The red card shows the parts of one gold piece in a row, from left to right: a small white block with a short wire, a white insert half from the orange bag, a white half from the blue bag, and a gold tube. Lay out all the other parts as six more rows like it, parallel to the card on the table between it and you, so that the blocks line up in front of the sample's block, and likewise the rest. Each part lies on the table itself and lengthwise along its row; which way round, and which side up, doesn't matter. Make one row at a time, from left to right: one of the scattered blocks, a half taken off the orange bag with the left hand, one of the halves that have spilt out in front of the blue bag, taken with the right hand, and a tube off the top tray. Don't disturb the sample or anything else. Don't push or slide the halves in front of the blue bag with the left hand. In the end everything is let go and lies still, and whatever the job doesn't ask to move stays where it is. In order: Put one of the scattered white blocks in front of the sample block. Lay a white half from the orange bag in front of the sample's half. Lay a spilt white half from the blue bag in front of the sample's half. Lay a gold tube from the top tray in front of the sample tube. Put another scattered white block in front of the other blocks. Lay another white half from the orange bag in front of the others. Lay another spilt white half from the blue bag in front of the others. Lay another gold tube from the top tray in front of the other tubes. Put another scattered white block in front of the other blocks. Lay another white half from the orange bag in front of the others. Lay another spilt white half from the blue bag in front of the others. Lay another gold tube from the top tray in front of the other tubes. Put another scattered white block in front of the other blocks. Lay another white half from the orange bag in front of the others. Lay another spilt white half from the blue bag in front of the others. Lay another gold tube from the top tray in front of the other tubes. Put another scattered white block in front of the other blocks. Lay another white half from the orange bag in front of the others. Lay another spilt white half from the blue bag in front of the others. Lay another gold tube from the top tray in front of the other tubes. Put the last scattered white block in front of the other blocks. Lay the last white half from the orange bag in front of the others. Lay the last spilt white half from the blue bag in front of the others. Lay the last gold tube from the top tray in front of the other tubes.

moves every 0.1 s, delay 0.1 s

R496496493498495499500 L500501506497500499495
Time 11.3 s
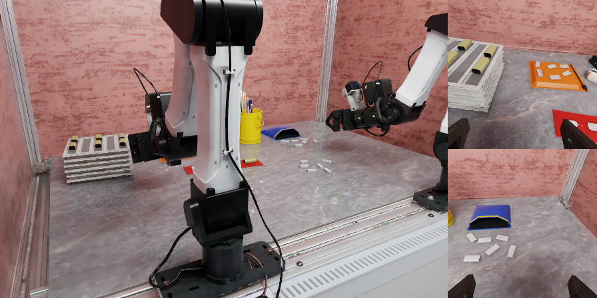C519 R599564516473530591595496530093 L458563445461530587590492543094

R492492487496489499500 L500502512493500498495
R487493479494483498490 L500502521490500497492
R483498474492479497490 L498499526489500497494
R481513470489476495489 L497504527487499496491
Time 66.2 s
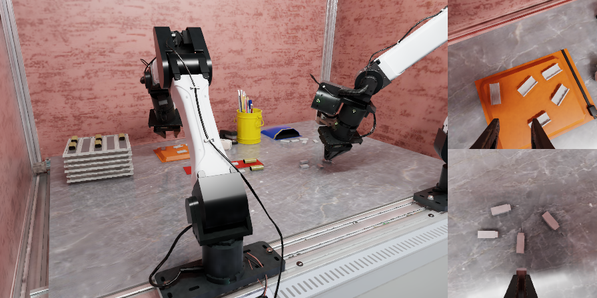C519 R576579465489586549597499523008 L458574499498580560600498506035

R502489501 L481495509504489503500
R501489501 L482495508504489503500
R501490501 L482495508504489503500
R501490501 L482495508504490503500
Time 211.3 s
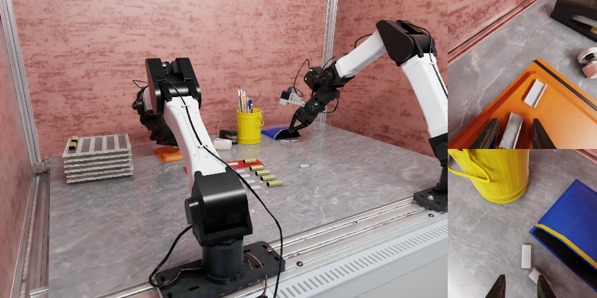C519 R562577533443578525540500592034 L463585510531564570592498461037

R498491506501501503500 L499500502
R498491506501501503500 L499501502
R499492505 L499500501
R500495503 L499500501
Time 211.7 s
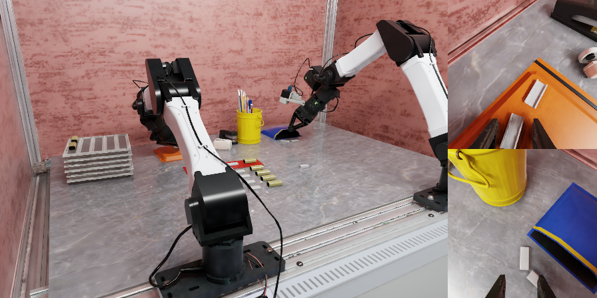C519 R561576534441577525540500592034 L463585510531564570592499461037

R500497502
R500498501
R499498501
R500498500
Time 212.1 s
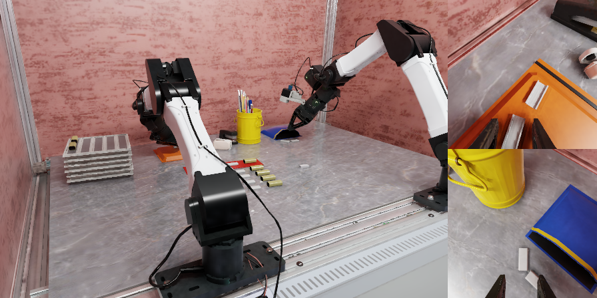C519 R561576535441576526540501591034 L463585511530564571592500460037

hold
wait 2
L500502499499499500471
L500503500499499500471
L501504499499499500485
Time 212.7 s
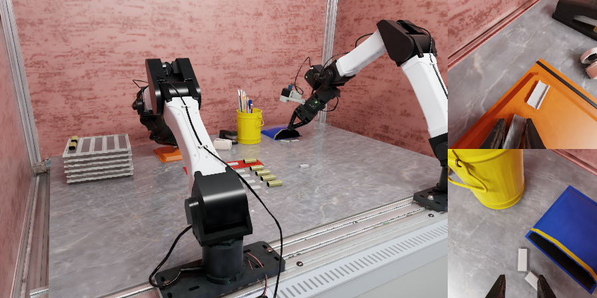C519 R561575535441576526541501591034 L463585511530564571592501461019

L501505499499500499495
R495504501 L502504499499500499495
R491509502 L502503498499500499495
R487515501 L502495498
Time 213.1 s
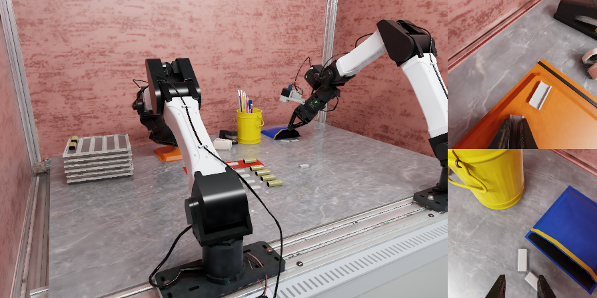C519 R561575535441576526541500591034 L462585511529564571592501461014

R485521500 L502487498
R485524499 L502479498
R487523499 L502472498
R491520501 L502468499
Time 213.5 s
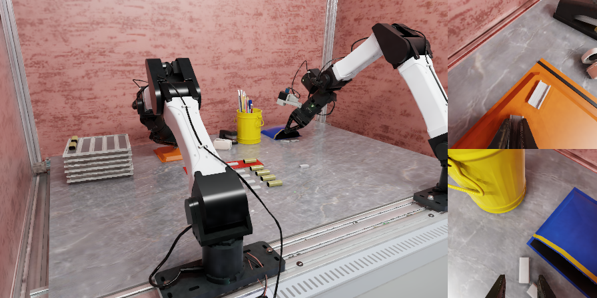C519 R558580535439575526540501592034 L462584511529565570592500461014

R495519502 L502466500
R497517501 L502467499
R497517500 L502467499
R498516498 L502468499
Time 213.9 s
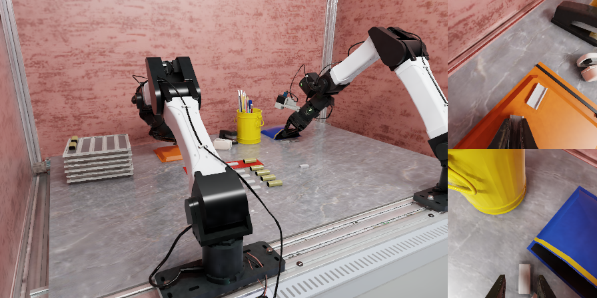C519 R557582536439575526541501591034 L462581511530566569592499461014

R499517499500501497500 L501468500
R501519500499501497500 L501467501
R502521501498501497500 L501466501
R503521500498501497500 L501467501503500501490
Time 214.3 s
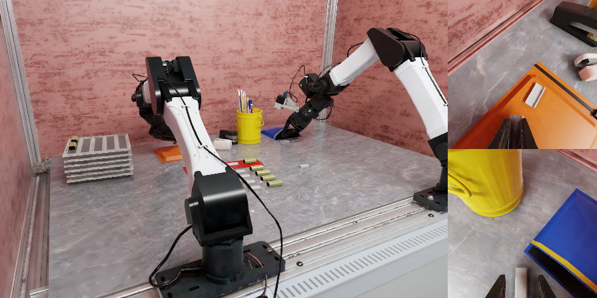C519 R556583537439574528541500591034 L463580510530566569592498461014

R502517500499501497500 L501469501
R501511500 L501469501503500501490
R500509500 L501470501503500501490
R501510499 L501471501503500501490
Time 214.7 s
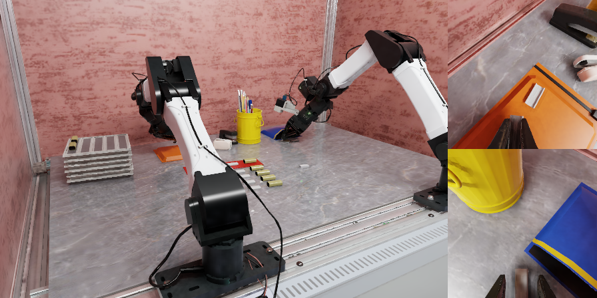C519 R557585537439575527541500591034 L463580510530567568592498461014

R501510499 L501472501504500501490
R502510499 L501476502504500501490
R502509498 L501486502
R501505498
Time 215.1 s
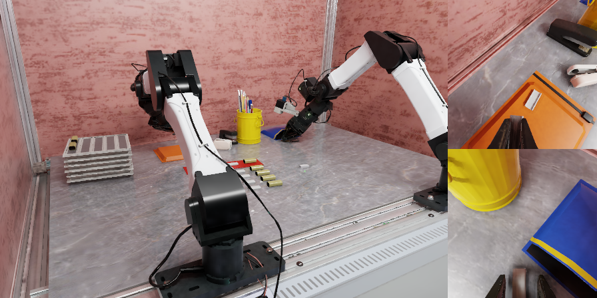C519 R557587538441576528542499591034 L462572511529564571592501461014

R500502498 L500508500499500499504
R500502498 L500509500
R500502498 L500509500498500499490
R500502498 L501509500
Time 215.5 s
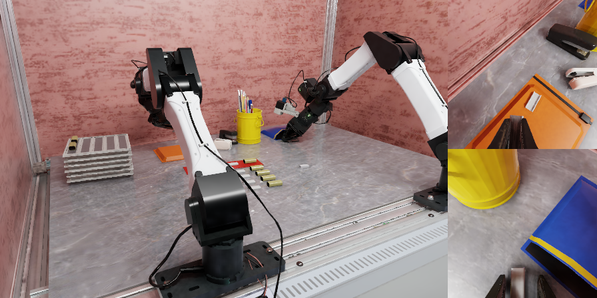C519 R557587538441576528542499591034 L462570511529564571592502461014

R500501498 L501509500498500499504
R499501498 L501511499
L500512498498500498490
L500512498
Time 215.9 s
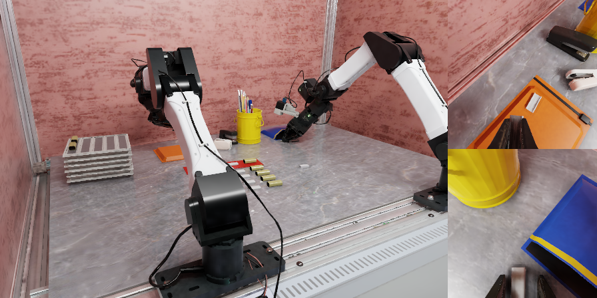C519 R557587538441576528542499591034 L462569511529564572592502461014

L501511499498500499504
L502508499
L501504499499500499490
hold
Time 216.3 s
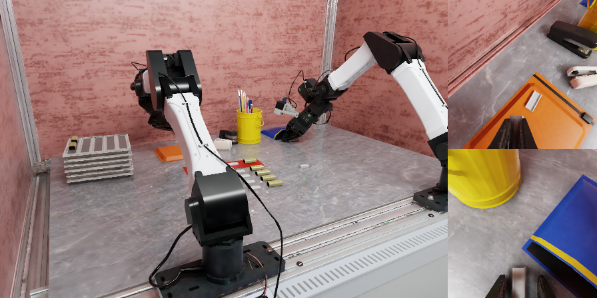C519 R557587538441576528542499591034 L462572511529565571592500462013

L501500499500500500504
hold
R501501500499500500475 L505488493500503500500
R500502499499500500475 L508473486500505500490
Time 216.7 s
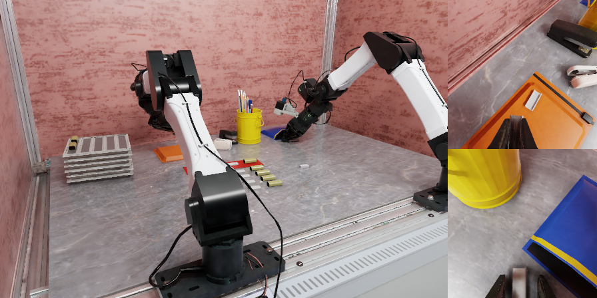C519 R557587538441576528542499591022 L463573510529565570592499462013

R500502499499500500487 L508470487501505500490
R500502500 L513469478502508501504
R500503500 L517469471504510502500
R500502500 L520478465505511502500
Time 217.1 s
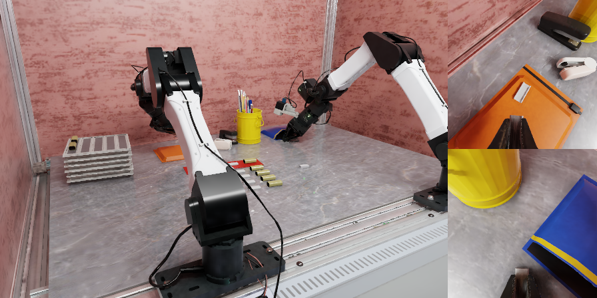C519 R557588538441576528542499591013 L466574505534568565591495458013

R500501500499500500504 L519484467508512503490
R500501499 L511483481509509504490
R501493499 L510485482510509504504
R501485499 L511485480511510504500
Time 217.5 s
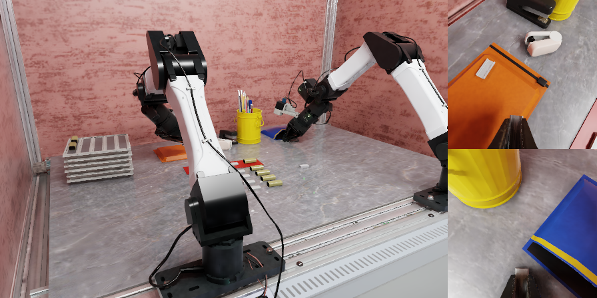C519 R557588538441576528542499591013 L473577493541569560586492450013

R501485499 L509481483510508504500
R501475499 L510478483510509504490
R500466500 L511478481510510504490
R500460500 L516479471509512503504
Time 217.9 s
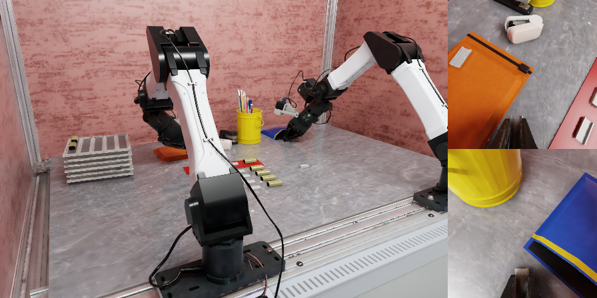C519 R558587537442577526542501591013 L477580486545568558582493444013

R499455502 L518480468508512502500
R498455504504500502500 L519479468509512502500
R498457505505500503500 L519479467509513502500
R498463505505500503500 L520480467508513502500
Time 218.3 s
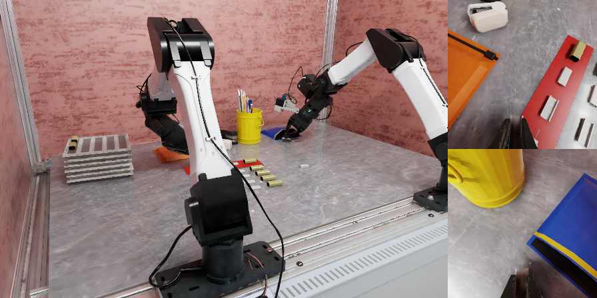C519 R558584536443579524542503591013 L484581474551567553576493436013

R498468505504500503500 L520482467508513502500
R498470505504500503500 L521484464506513502500
R497470506505500503500 L522486462505513501500
R497470506505500503500 L524487461505513501500
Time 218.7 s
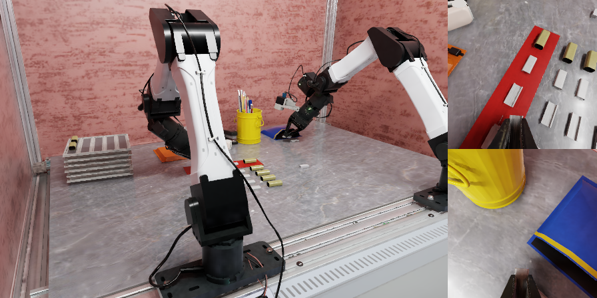C519 R558583536443579524542503591013 L490580463556566549569496427013

R497469506505500503500 L525487460505513500500
R497472506505500503500 L519487471505510500500
R498479505504500502500 L519487472504510500500
R500492502 L521488469504511500500
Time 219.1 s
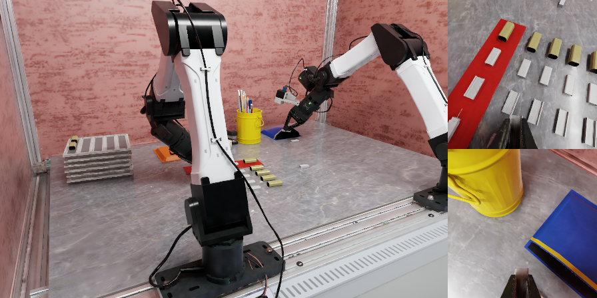C519 R557576537442577527542500591013 L495580453560566544561497421013

R501503499 L518489473503509500500
R502507498 L521489469503510499500
R501507499 L524490467503511499500
R501506499 L522490470503509499500
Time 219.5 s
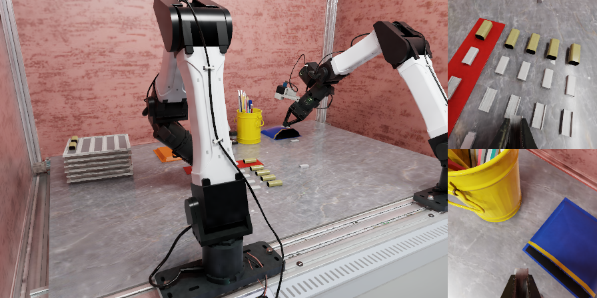C519 R557573538441576528542499591013 L499581445563566541556498417013

R501506499 L524491468503510499500
R501506499 L524491466503510499500
R501506499 L521492471502509498500
R501506499 L522494468502510498500
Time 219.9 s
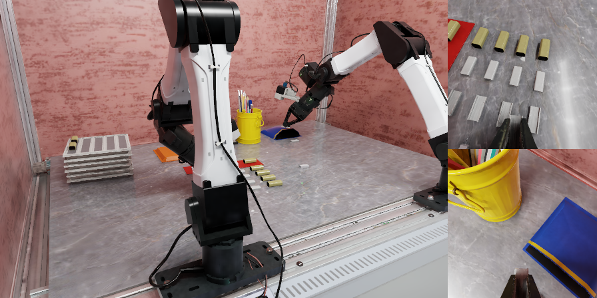C519 R557573538441576528542499591013 L505581435566566536549499413013

R501506499 L522496467502510498500
R501505499 L520495470502509498500
R501505499 L519497473502509498500
R501505499 L516499477503509498500
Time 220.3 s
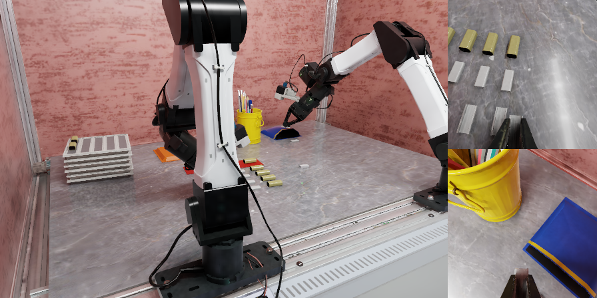C519 R557573538441576528542499591013 L510582426569566530541499409013

R500505499 L516500478502508498500
R500505499 L512502484502507499500
R500505499 L509503491503506499500
R501504499 L506503495503505499500
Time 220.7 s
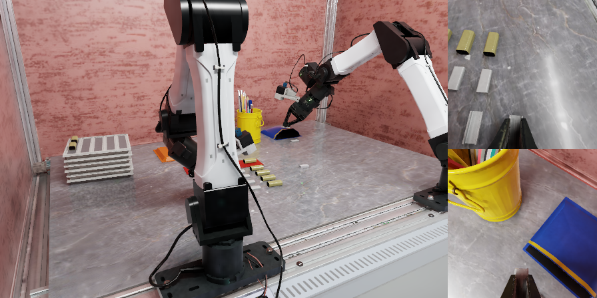C519 R557574537441576528542499591013 L513585421571566526537498407013

R501503500 L504503498502504499500
L502503499501503498500
L500502501501502498500
L499500504
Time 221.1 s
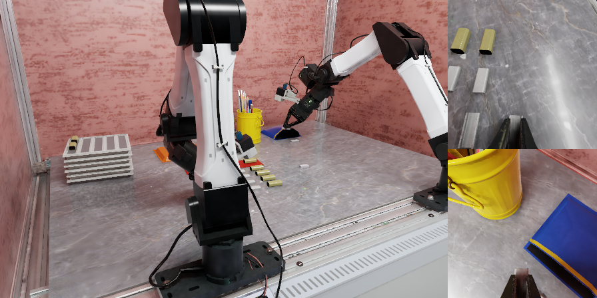C519 R557575537442577527542500591013 L513587421571566525534499406013

L498499506
L496500506
L496500504
L497500502
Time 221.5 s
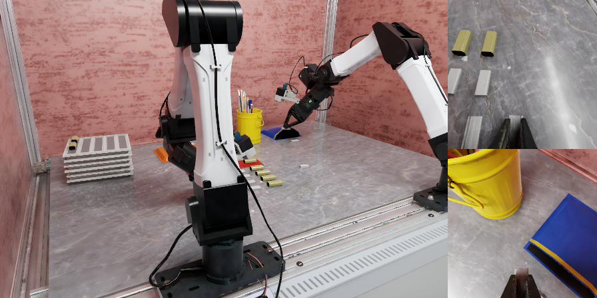C519 R557575537442577527542500591013 L514587423573564525533499406013

L497500500
L497500500
L497500500
L497500500
L497500500
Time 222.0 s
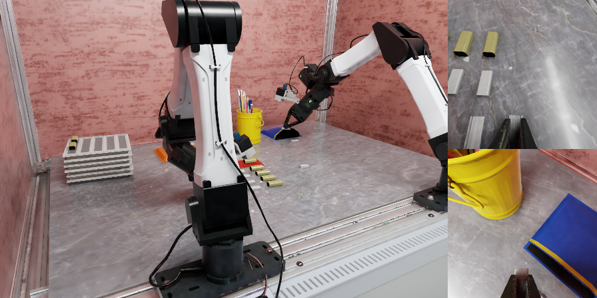C519 R557575537442577527542500591013 L513587423573563526533500406013

L498500499
L499500498
L500500498
L501500498
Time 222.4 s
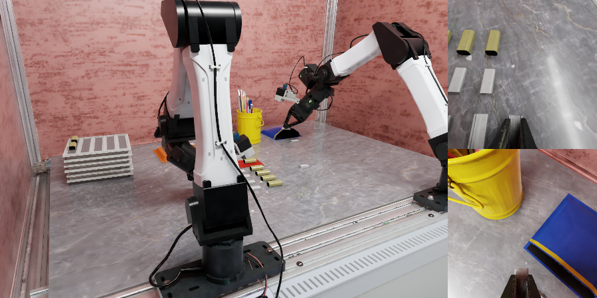C519 R557575537442577527542500591013 L512587424572564526533501406013

L501500498
L501500498
L501500498
hold
hold
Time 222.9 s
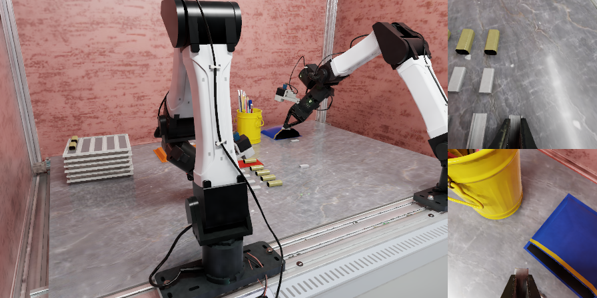C519 R557575537442577527542500591013 L512587423572564526533501406013

hold
R498490493500498500500 L501499499499500500521
R496480485500496500500 L501498499499500500521
R496480475500494500500 L501486499499500500514
R495478465500493501500 L501474501
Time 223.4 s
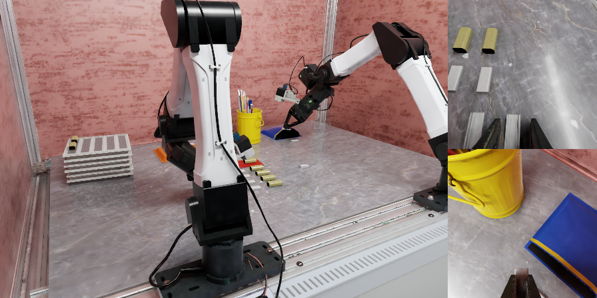C519 R557575536442577526541500591013 L513588422572565524533499406032

R495482458501492502500 L495463505502496501500
R495488457501492502500 L490456508503492502500
R495494459502492502500 L479462508501487502500
R494497462502493502500 L471469509499484502500
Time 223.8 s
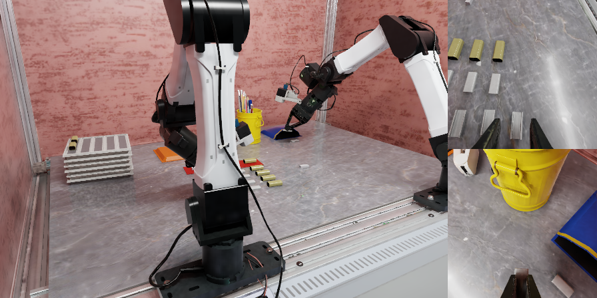C519 R556574524441578520534502594013 L511578424570566528537501407033

R493496463503493502500 L465477511498483502500
R492493464503493503500 L463480512498483503500
R492490464504492503500 L462482513499484503500
R492489464504492503500 L461483514500483504500
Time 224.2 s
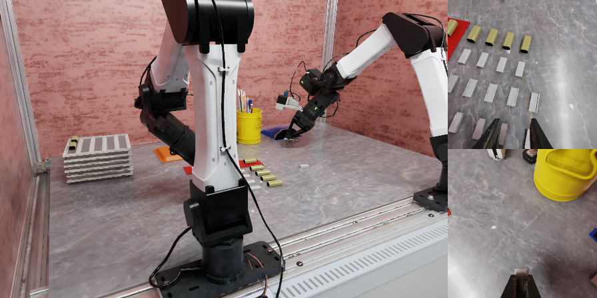C519 R555578512440579515527502596013 L499572426563568537553498415033

R492488464503493503500 L460484515500483504500
R492488464503493503500 L460486515500483504500
R493488464503493503500 L458486516500483504500
R493488464502493503500 L458487516499483503500
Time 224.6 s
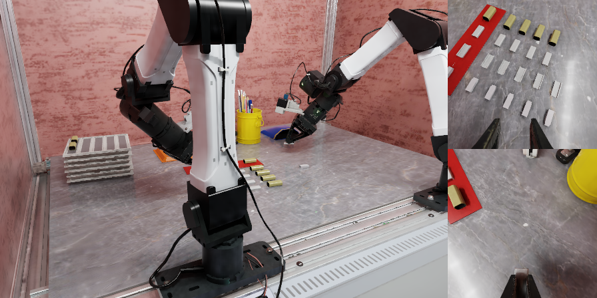C519 R553578501439578511520501598013 L487569429553571546567499426033

R492489463502494503500 L457489517499483503500
R492489463502494503500 L457491517498483502500
R492490462501494502500 L457491516498483503500
R492490464501495502500 L456491517499482503500
